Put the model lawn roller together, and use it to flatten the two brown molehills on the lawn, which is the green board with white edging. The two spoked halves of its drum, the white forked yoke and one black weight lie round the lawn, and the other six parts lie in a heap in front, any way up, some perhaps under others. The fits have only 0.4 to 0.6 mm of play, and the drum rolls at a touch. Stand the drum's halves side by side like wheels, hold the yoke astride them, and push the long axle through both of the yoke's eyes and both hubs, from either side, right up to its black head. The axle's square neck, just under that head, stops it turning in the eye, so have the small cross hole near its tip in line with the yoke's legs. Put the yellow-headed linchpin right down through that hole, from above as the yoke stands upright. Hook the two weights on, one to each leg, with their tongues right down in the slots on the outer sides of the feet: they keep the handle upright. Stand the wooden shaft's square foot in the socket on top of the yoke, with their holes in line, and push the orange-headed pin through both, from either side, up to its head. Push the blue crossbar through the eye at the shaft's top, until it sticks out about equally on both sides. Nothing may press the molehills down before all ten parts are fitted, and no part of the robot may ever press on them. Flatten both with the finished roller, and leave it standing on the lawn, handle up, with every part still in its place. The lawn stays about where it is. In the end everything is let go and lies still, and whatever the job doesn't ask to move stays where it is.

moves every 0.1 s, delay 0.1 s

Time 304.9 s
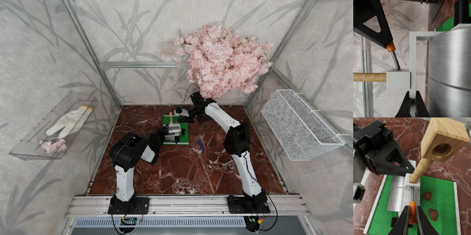C551 R498664371424565497485488598009 L481672370534507594502600492008

R500500498
R505499501
R511498504500501500492
R507501501500499500492
R504503501501498499492
R502504501
R501503502500500498492
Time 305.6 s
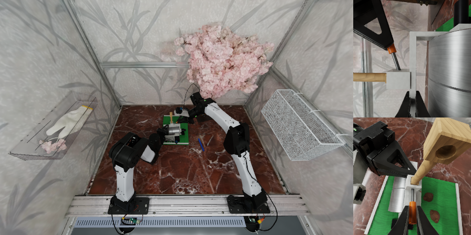C551 R498664371424564495483488598009 L482672370534507594502600492008

R500502502
R499502501
R500501501
R500500501
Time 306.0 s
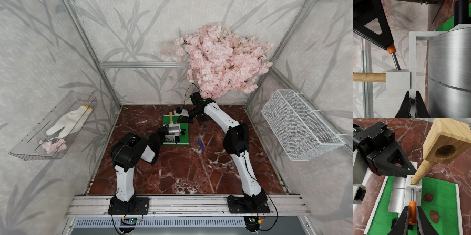C551 R498664371424564495483488598009 L481672370534507594502600492008

hold
hold
hold
hold
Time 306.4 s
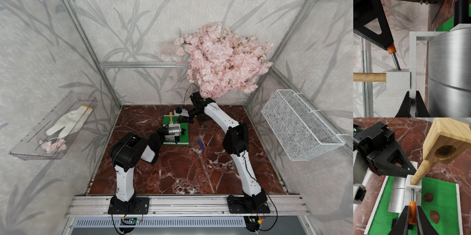C551 R498664371424564495483488598009 L481672370534507594502600492008

R500499501
R500498500501501500492
R500497500
R500497501
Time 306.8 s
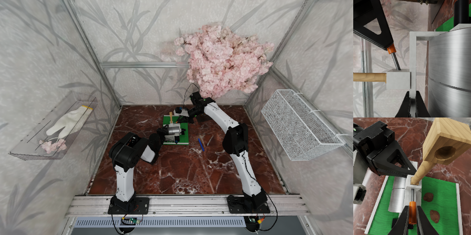C551 R498664371424565495483489598009 L481672370533507594502600492008

R502498501500501505492
R504500502500502510492
R504502502500502515492
R503502502499503518492
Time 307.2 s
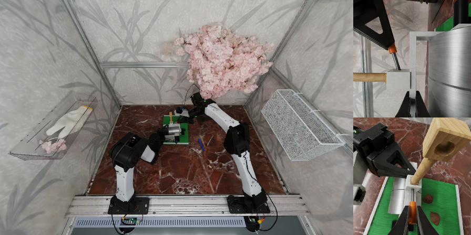C551 R498665371418557495485487598009 L481672370533507594502600492008

R503502503499503518492
R503502503499503517492
R502502503499502516492
R502502502499503514492
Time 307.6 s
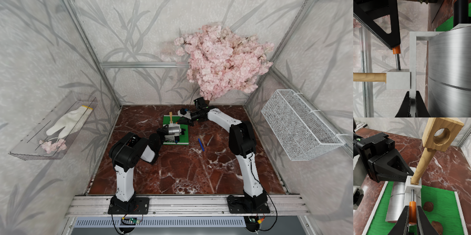C551 R498666371409542495488486598009 L481672370533507594502600492008

R502501502500503509492
R503500502500503504492
R503498502500503500492
R506498502500503499492
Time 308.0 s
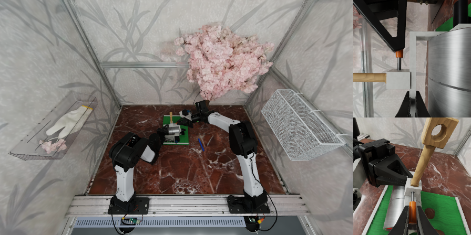C551 R496667370406534494489486598009 L482672370535507593502600492008

R508499504500504499492 L498500500
R509499504500504499492 L498500501
R506498503500503498492 L498500500
R503498502499503498492 L498500501
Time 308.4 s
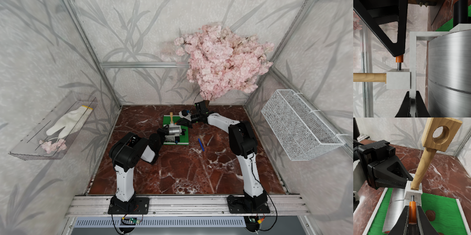C551 R496667370406533495490486598009 L482672370535507593501600492008

R500498501 L498500501
R499499501 L498501500
R499498501 L498500500
R499499501 L498500500
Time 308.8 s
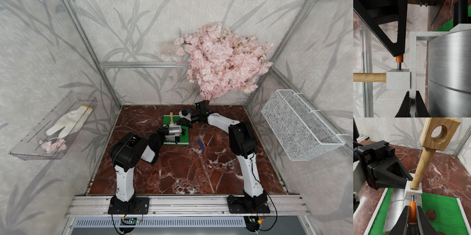C551 R496667370406533495490488599009 L482672370535507593502600492008

R500498502
R500499502 L498500500
R500499501
R500499502
R500498501
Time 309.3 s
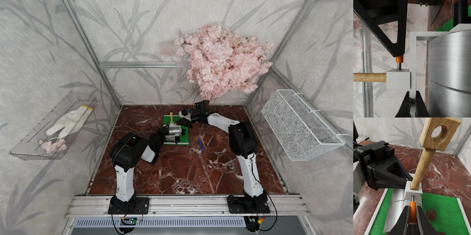C551 R496667370406534495491488599009 L482672370535507594502600492008

hold
hold
hold
hold
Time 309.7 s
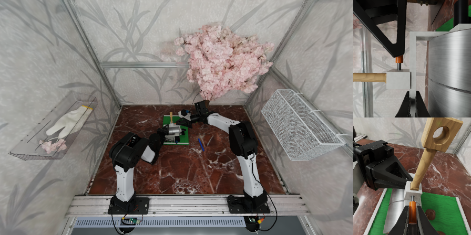C551 R495667370406535496491487599009 L482672370534507594502600492008

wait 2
R498499500
R494499500
R491499499
R488499499
R490498499
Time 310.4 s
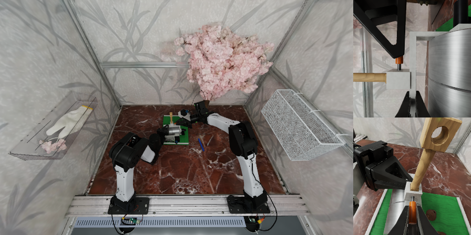C551 R494667370407535497492488599009 L482672370534507594502600492008

R492499500
R495499501
R495499501
R495499501
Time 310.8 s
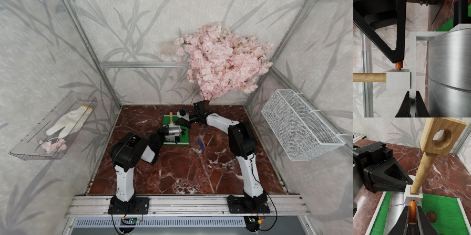C551 R493667370407536497492488599009 L482672370534507594502600492008

R496499501
R496499501
R496499501
R497499501
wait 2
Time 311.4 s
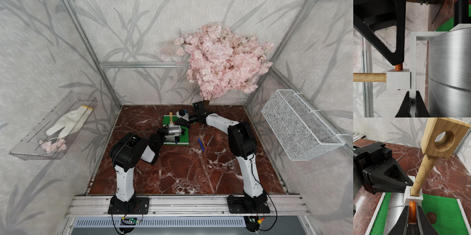C551 R493666370407536497492487599009 L481672370534507594502600492008

hold
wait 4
R502499501
R504499503502499501492
R504499502502499501516
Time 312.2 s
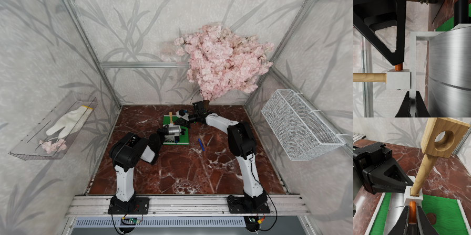C551 R492667370407536497492488599009 L481672370533507594502600492008

R504499502502499501516
R504499502502500500514
R504501501
R505503500
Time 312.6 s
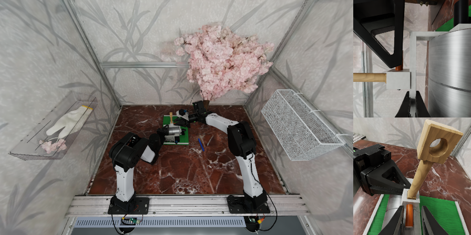C551 R492666371406535497492485599024 L482672370534507594502600492008

R505503500
R504503499
R503503498
R512499498
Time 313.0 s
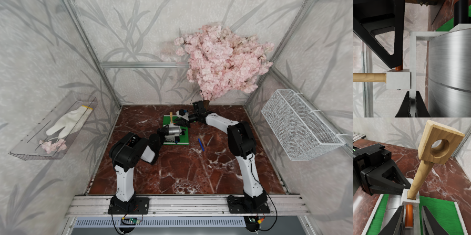C551 R492666370406535497491484598024 L482672370535507594502600492008

R520494499
R532490496498501499500
R538485493498502499500
R538486482494511494500
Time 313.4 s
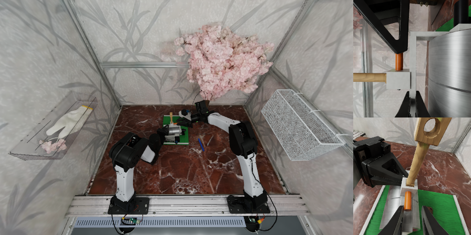C551 R502668371407537499494488599024 L482672369535507594502600492008

R533489476492519488500
R532496471490529485500
R531501476492537483500
R535510476492544485500
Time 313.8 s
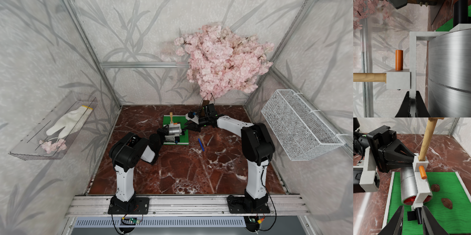C551 R514670359416553515518500598024 L482672369535507594502600492008

R538514479494548487500
R544516480497554491505
R548514482500558494505
R549510484505563499500
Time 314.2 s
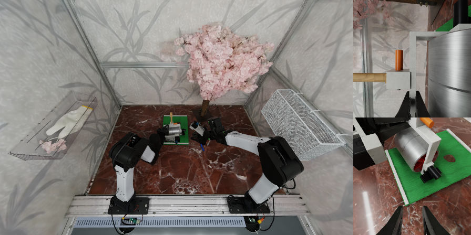C551 R527681345440568542559502581028 L482672369535507594502600492008

R549506488510566503500
R545503494513562508500
R542500499516557511500
R533497509515542511500
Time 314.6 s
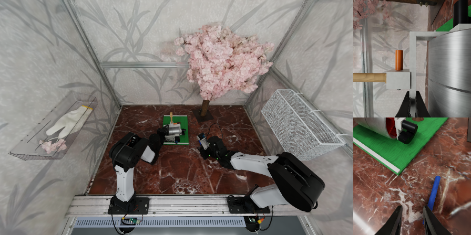C551 R538690336469566568590497543028 L482672369535507594502600492008

R523494513514529510500
R514491515511518508500
R508490510509511506500
R505488507508508505500
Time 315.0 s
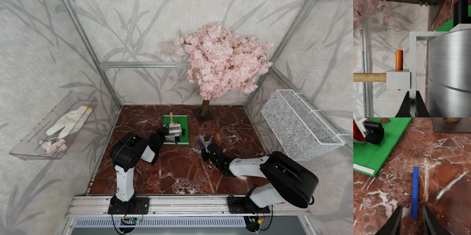C551 R542690338478561576596499529028 L482672369535507594502600492008

R505490505506506504500
R505493503505505502500
R504494502504504502500
R503495501503504501500
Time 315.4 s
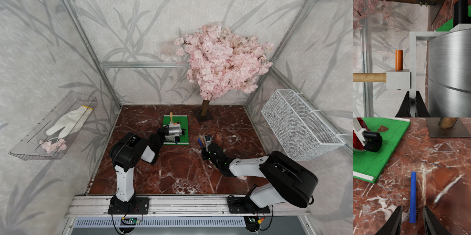C551 R542689339480558579597500525028 L482672369535507594502600492008

R501496501502502501500
R500497500
R500498500
hold
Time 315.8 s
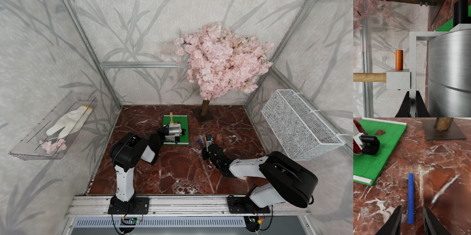C551 R543688339481556580597500524028 L482672369535507594502600492008

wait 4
R497512499
R495525497
R496531497
R498529499
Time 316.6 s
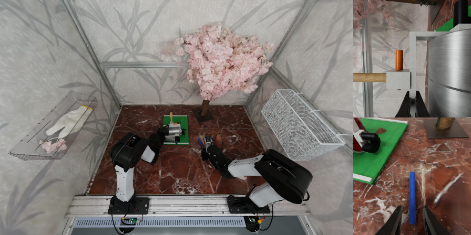C551 R542696338481559579597499525028 L482672370535507594502600492008

R498513504
R497506505503500503500
R499503504502500502500
R500504502
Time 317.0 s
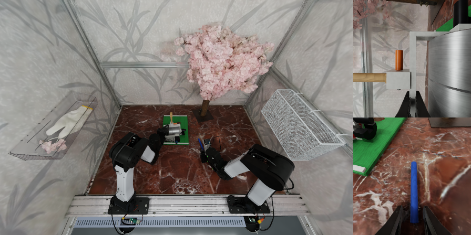C551 R541697339479556580597500525028 L482672370534507594502600492008

R501504501
R501506500
R502507500
R502507499
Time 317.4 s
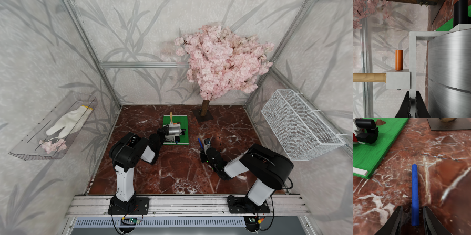C551 R541697339479556580597501525028 L482672370534507594502600492008

R502506499
R501503500
R501502500
hold
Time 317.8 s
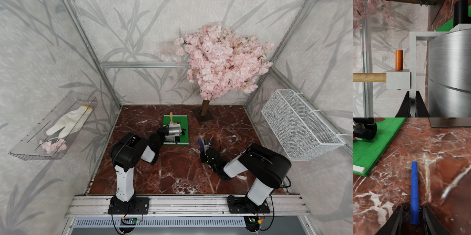C551 R541698338479556580597500525028 L482672370534507594502600492008

hold
hold
R501501501500500500472
R503501501500500499472
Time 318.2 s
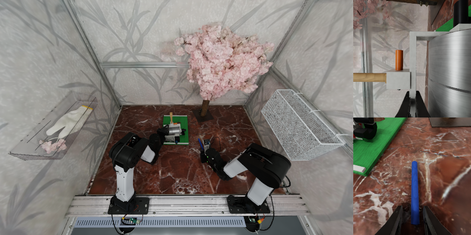C551 R541698339479556580597500525011 L482672370534507594502600492008

R503501501500500499489
R503501501500500499491
R502501500500500499492
R501501500500500499492
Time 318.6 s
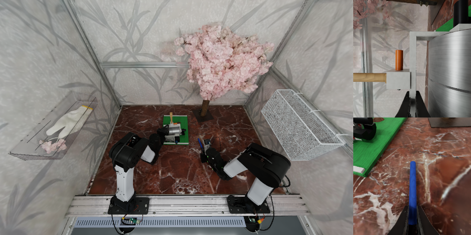C551 R541698339479556580597501525010 L482672370534507594502600492008

R501490500
R502480500
R502471500
R501467501
R501479501
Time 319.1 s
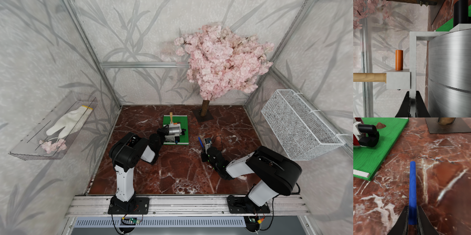C551 R542690339478554581597501525010 L482672370534507594502600492008

R501491501
R501499500498500498491
R500497501
R499495503
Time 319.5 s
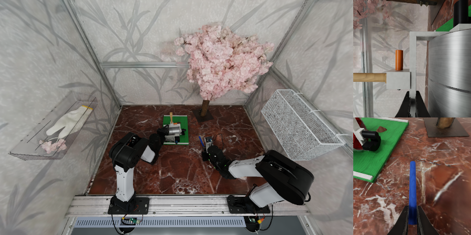C551 R542690338480557580597500525010 L482672370534507594502600492008

R498494503
R498493504
R497492503
R498494502
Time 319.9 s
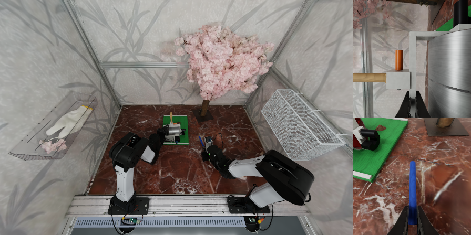C551 R542690339480557580597500525010 L482672370534507594502600492008

R499497501
hold
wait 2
R497491504
R494482508
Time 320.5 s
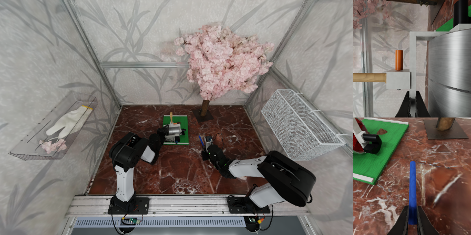C551 R541688339479556580597500525010 L482672370534507594502600492008

R481470524508486492491
R471465535514474484491
R466463540520461474491
R462462539523453469491
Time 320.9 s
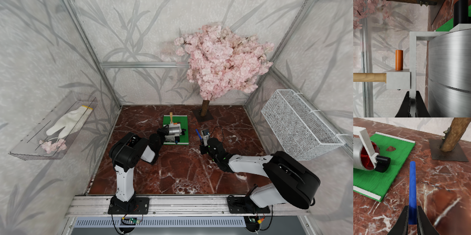C551 R535676350471549583591488539010 L482672370534507594502600492008

R461457535526448466491
R461454531527445464491
R464457524527444463491
R468463519526443462491
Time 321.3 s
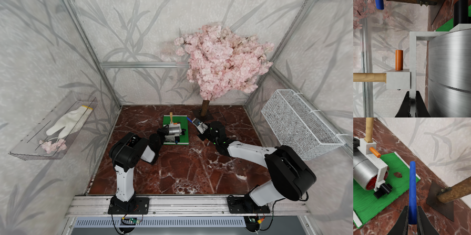C551 R525652367444536575550443565010 L482672370534507594502600492008

R475474513524444462491
R480482509522444462491
R485496502517451466491
R488505496512457471491
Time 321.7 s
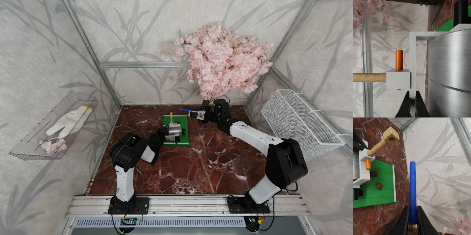C551 R520637377428538558502417556010 L482672370534507594502600492008

R483518488504469480491
R477524485498479487491
R478526485494487492491
R478523487493492496491
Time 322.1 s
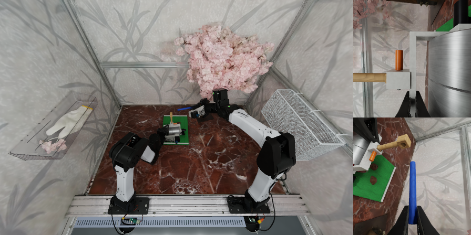C551 R516637376424547544475415547010 L482672370534507594502600492008

R483518490494494498491
R489515493495496499491
R492514496495497499491
R493513496495498500491
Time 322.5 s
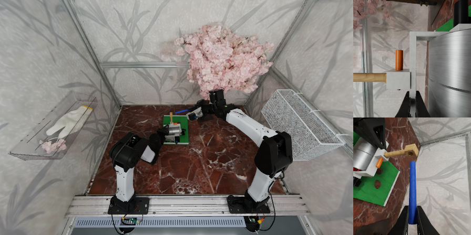C551 R514638374423548542473416547010 L482672370534507594502600492008

R493513496495498500491
R493514496495498500491
R493513496496498500491
R495510497496498500491
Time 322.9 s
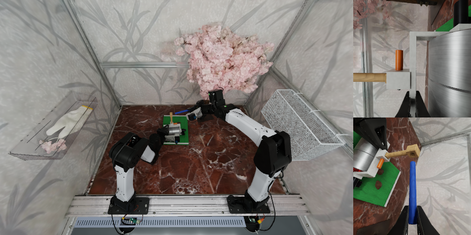C551 R513640374423550541472417548010 L482672370534507594502600492008

R497504497
R499501498
hold
R500498500
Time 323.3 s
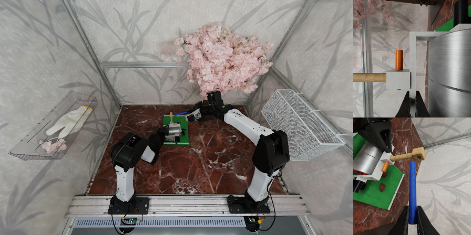C551 R512642373423551538471418550010 L482672370534507594502600492008

R500498501
R500498501
R500498501
hold
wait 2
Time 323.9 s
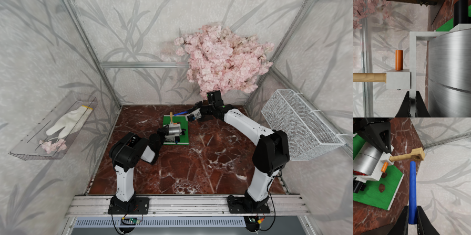C551 R512641373423550539472418550010 L482672370534507594502600492008

R497499500
R493498500501501500491
R491498499
R491499500
R495499503
R497498505501503499491
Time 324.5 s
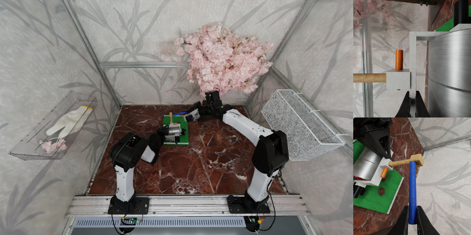C551 R510640372422550538472418550010 L482672370534507594502600492008

R497497504
R498497504
R498498502
hold
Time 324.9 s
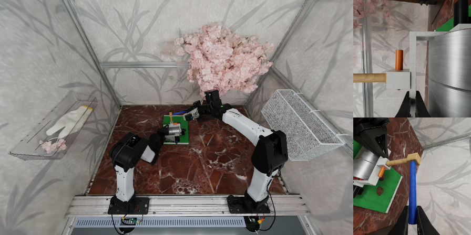C551 R509639373423550539472418550010 L482672370534507594502600492008

hold
hold
hold
hold
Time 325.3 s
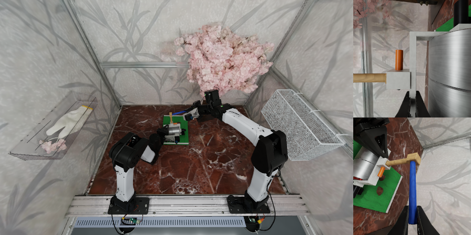C551 R509639373423550539472418551010 L482672370534507594502600492008

hold
R501500502
R501500502
R501500502
R500499501502500499491
R498497500503499498491
R498496500503499498491
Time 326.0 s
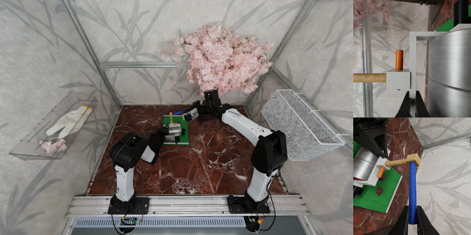C551 R508639373423551540472418550010 L482672370534507594502600492008

R498495500502499498491
R501500501501499504491
R503504502501499510491
R503507502501498513491
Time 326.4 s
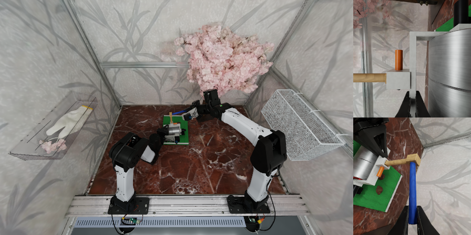C551 R508640374423549540473418550010 L481672370533507594502600492008

R503508500500498514491
R503507499499498512491
R504506499499499511491
R503505499499499509491
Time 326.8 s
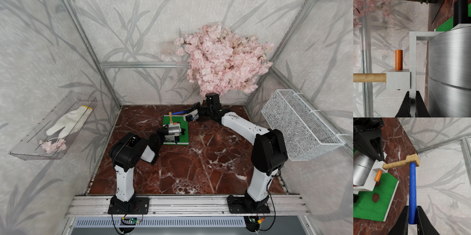C551 R508642374416539538483415550010 L481672370533507594502600492008

R501505498499499508491
R501503498500499505491
R502502499500499504491
R503501499
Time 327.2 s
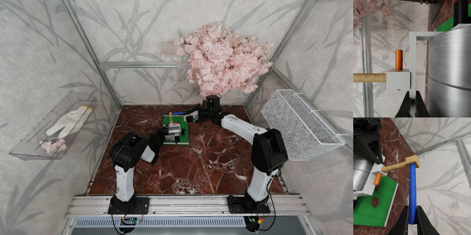C551 R507643374415536538487415551010 L481672370534507594502600492008

R503501499
R503501499
R503501499
R498501497500499503491
